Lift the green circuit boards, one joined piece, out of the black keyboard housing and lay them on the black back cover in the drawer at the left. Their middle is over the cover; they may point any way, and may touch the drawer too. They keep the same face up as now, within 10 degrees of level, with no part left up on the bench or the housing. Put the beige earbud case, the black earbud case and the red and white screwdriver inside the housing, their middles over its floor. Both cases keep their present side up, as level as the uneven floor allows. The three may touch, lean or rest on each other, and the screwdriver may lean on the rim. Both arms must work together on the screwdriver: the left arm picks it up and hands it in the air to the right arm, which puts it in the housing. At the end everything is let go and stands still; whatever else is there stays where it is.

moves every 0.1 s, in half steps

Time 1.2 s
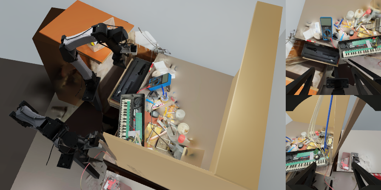C558 R455736319583553486484500401092 L475738455546588491484499401092

L503506486498496502500
L503512472496492504500
L510530435493480509500
L518546408489468513500
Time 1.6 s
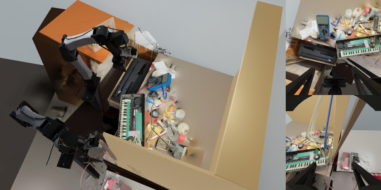C558 R455736319583553486484500401092 L475741447543590490485496401092

L526556387485456515493
L533560384483444516493
L537558382483436514493
L537558380483434514500
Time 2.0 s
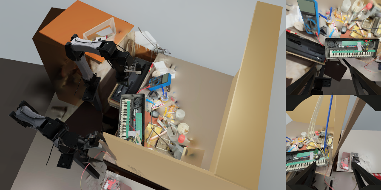C558 R455736319583553486484500401092 L477751426533594492502491400083

L537556378483434514495
L538550374481434510500
L540542370481436508495
L538540368479436508500
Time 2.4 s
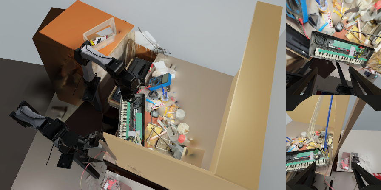C558 R455736319583553486484500401092 L481763405524597494529487405077

L536546368479438510495
L532554370479440514500
L528562371479444516500
L526568371478448520500
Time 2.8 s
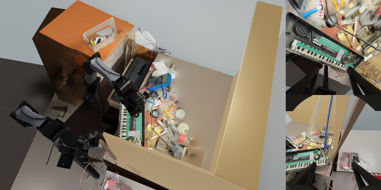C558 R455736319583553486484500401092 L487773385519598493553484417074

L522574373478450520500
L521576378478454522500
L514566394480460522500
L509556407482464520500
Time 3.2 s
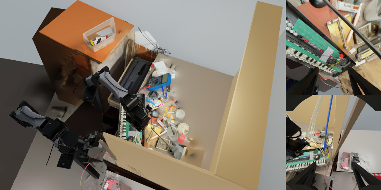C558 R455736319583553486484500401092 L492786367513598487570482431074

L500538436487472515500
L494526454491480513500
L489514473495488511500
L488508483497494508500
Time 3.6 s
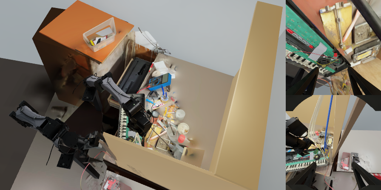C558 R455736319583553486484500401092 L494789360511598483577481439074

L487508491499496508500
L486510495501498508500
L487510495501498506500
L487510495503498506500
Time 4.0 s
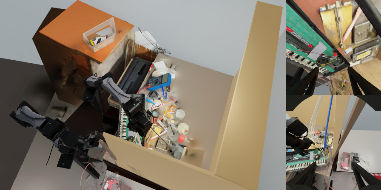C558 R455736319583553486484500401092 L494789360511598482578481440074

L488510497
L490508497
L490506503
L493502507
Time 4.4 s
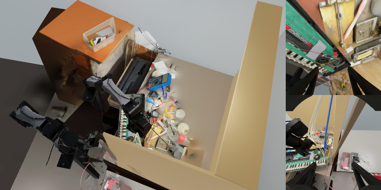C558 R455736319583553486484500401092 L493791359510598482578482440074

L495500507
L497500506
L498498504
hold
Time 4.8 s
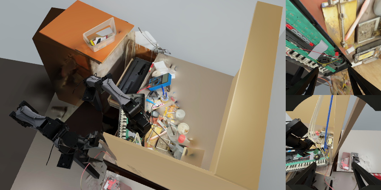C558 R455736319583553486484500401092 L492791359508598483578483440074

hold
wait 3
L500514498
L498524498
L499542494
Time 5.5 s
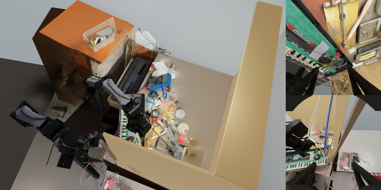C558 R455736319583553486484500401092 L491793360507599485579486440074

L503552488
L510544479493502495500
L514540475491502493500
L514528477491502493500
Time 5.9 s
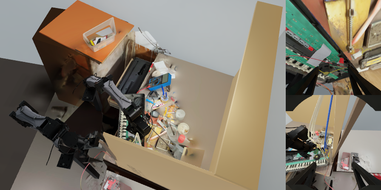C558 R455736319583553486484500401092 L491799360506599486579487440074

L512524481493500495500
L509518485496500496500
L507518487
L505518489496500496495
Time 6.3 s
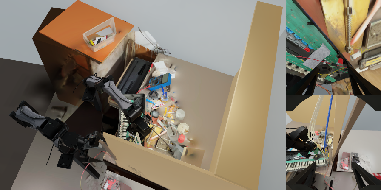C558 R455736319583553486484500401092 L492800359507599485579485440072

L505516489496500496495
L503514492498502498490
L499512494500500498490
L498510498500500500490
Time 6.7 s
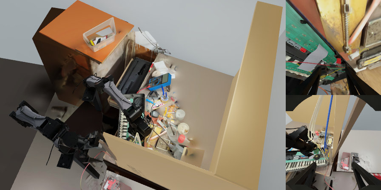C558 R455736319583553486484500401092 L493801357509598482578482440059

L498512500500500500490
L494510505502500502490
L491510509504502504490
L489510511507502505490
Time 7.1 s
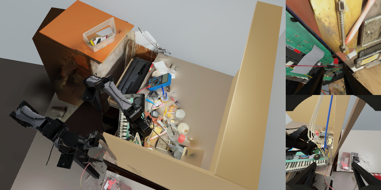C558 R455736319583553486484500401092 L494801356511597480578479441047

L487510513507500505490
L487510513507500505490
L487512513507500505490
L489512511507500505490
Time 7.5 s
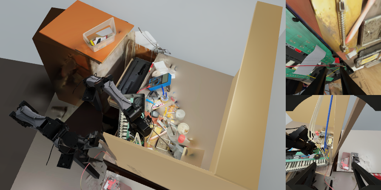C558 R455736319583553486484500401092 L494800356511597480578479441032

L489512511507500505490
L491514511507500505490
L493514509506500503490
L495516507504500504490
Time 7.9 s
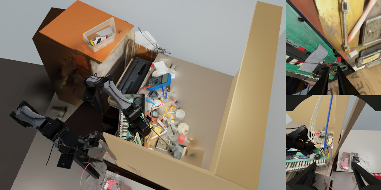C558 R455736319583553486484500401092 L493800357510598481578481440021

L499516506504500504490
L502516504504500502491
L504516502502500502493
L504516502502500502495
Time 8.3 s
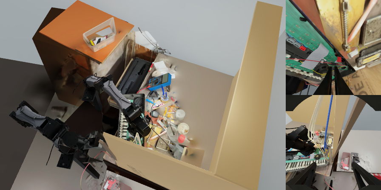C558 R455736319583553486484500401092 L493799357510598481578481440006

L502516504504500502495
L500518504504500504495
L499518506
L499518506
L499518506
L499512508504500504505
L497504508
L491486513
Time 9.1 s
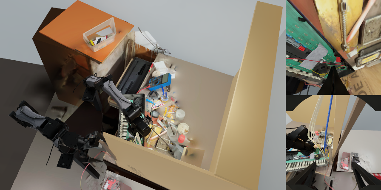C558 R455736319583553486484500401092 L493799357510598481578480440000

L484468518
L472452523
L462436524
L464430519
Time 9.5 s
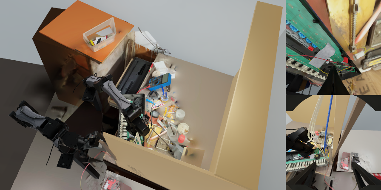C558 R455736319583553486484500401092 L490800360506599486578487439000

L478418506493500495500
L505404489483498486500
L520398482476496480500
L524398478476496480500
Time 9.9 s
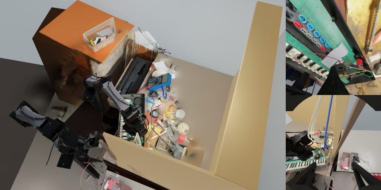C558 R455736319583553486484500401092 L483803364499600494578497438000

L528400475474496478500
L530400473474496478500
L529400471474498478500
L527404471474498478500
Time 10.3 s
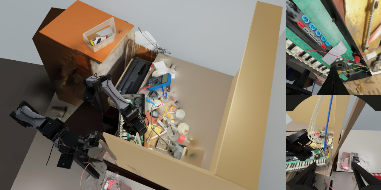C558 R455736319583553486484500401092 L484799364501600492578494438000

L528420473478498480500
L522444480483498486500
L519472484489498491500
L511498491496500496500
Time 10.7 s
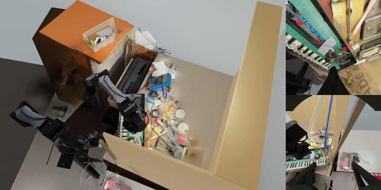C558 R455736319583553486484500401092 L486789361508598484578484440000

L508506495
L504508498
L502508498
L500512500
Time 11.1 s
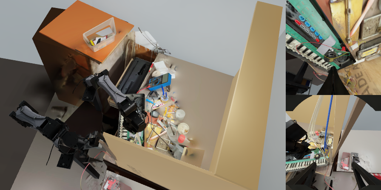C558 R455736319583553486484500401092 L486789360508598483578483440000

L500512500
L500512500
L498510502
L498510502
L498510502
L498510500
L496512498500502504514
L495514494501502508508
L491520485499506514518
L484524477498510520513
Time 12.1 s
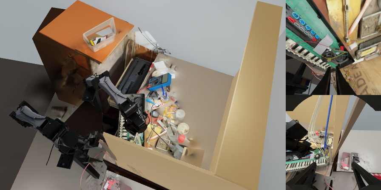C558 R455736319583553486484500401092 L487789358508598481578482440013

L474532480498514526523
L465536487501516532515
L466538497503516530511
L466540505505514528500
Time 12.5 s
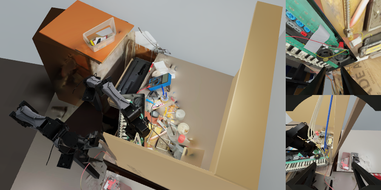C558 R455736319583553486484500401092 L486795352497597477576487436039

L469532515506510522500
L477522516506508518500
L484512518505506514500
L486510519505504512500
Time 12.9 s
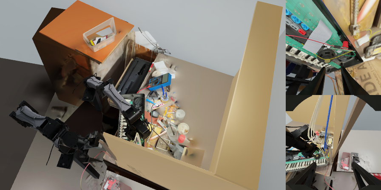C558 R455736319583553486484500401092 L484797351492597477574490434039

L486510521507502509500
L486510521507502509500
L486510521507502509500
L486510519507502509500
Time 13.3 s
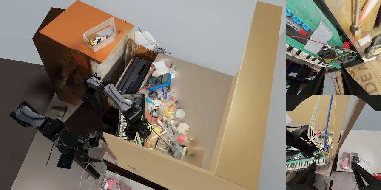C558 R455736319583553486484500401092 L484797352491597477574492433039

L488508517507502507500
L491506511505502506500
L494506505
L496504502
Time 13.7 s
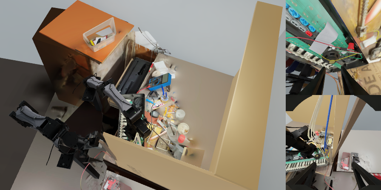C558 R455736319583553486484500401092 L483798354488597479574495433039

L500504500
L502504498
L502504498
hold
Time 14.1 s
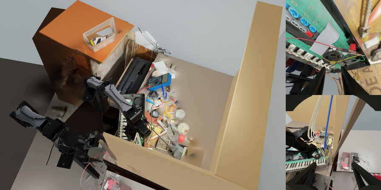C558 R455736319583553486484500401092 L482799354487597480574496432039

L502498498
L504494498
L504494498
L502494498
L502498496
L502502496
L499512494500500500500
L497522492502502502500
L497528490
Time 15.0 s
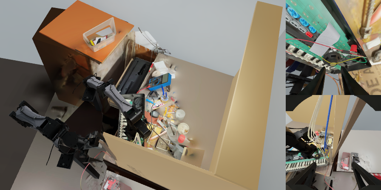C558 R455736319583553486484500401092 L482800354486597481574498432039

L495532490
L495522490
L497516488500504500500
L501508486
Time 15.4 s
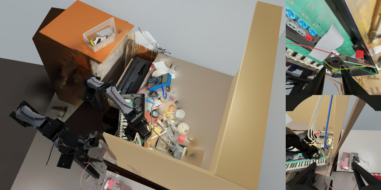C558 R455736319583553486484500401092 L482804355484597483574500432039

L503506486
L499504490
L499502490
L499502490
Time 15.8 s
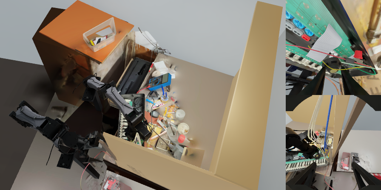C558 R455736319583553486484500401092 L482804354484597483573500432040

L499504492
L499502494
L497502494
L498502496
L498502496
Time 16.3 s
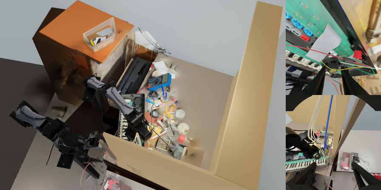C558 R455736319583553486484500401092 L482804354484597483573500432040

L498502496
L500502496
L500504496
hold
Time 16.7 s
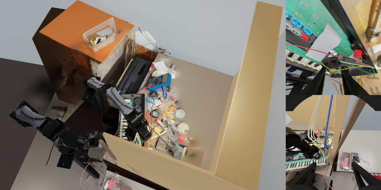C558 R455736319583553486484500401092 L482804354484597483573499432040

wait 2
L500504498
L498506496
L498508496
L496510496
L495510494
L494510497
L494512497
L494512497500500500495
L494512497500500500495
L494512497500500500490
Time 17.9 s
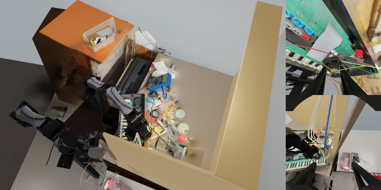C558 R455736319583553486484500401092 L482804354484597483573500431034

L495510494500500500490
L497510492500498498490
L497510492500498500490
L497514492500498500490
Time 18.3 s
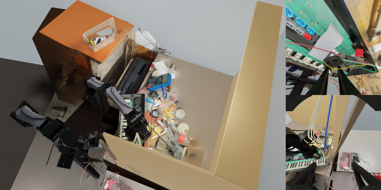C558 R455736319583553486484500401092 L481803354484597483573500431023

L499516492500500500492
L499516492500498500494
L499516492
L501516490
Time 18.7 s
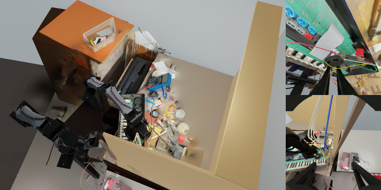C558 R455736319583553486484500401092 L481803355484597483573500431016

L501516492
L501516492
L501518492
L499518492
L499518492
L499518492
L499518492
L499518492
L499518492
L499518492
L499518492
L501518492
L499518492
L499518492
L499518492
L501510494500498496500
L504502496497498494500
L510480499495498486509
L514458503492496481509
L527444506496496476519
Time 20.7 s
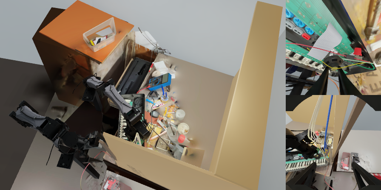C558 R455736319583553486484500401092 L482803354487597481572496431028

L537428511497494470514
L555422511499494466525
L570416514501496464519
L572414513501496464521
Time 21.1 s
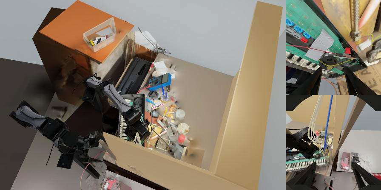C558 R455736319583553486484500401092 L487798353499598480571486431059

L564432522507496469512
L540472538515496485509
L526494542517496492500
L516498543516496497500
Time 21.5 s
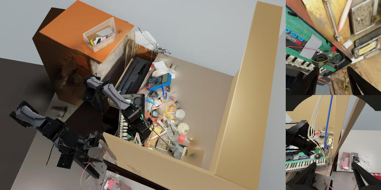C558 R455736319583553486484500401092 L492793352509598480570480431070

L513490537512496497500
L515484533510496497500
L513482531508496497500
L513484531508496497500
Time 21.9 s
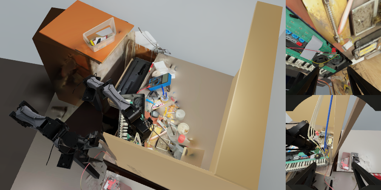C558 R455736319583553486484500401092 L493793352509598481570480431070

L511486533508496497500
L511486529508496497500
L510486523
L505484514
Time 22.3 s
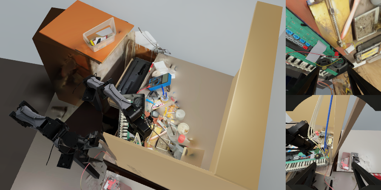C558 R455736319583553486484500401092 L494794356509599486571484431070

L502484502
L502484496
L501486494
L499488494
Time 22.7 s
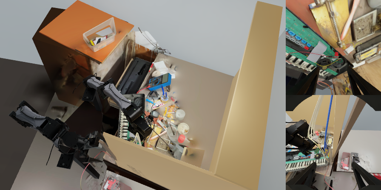C558 R455736319583553486484500401092 L494793356510599486571483431070

L500492496
L498496498
L498496498
L498496498
L498496496
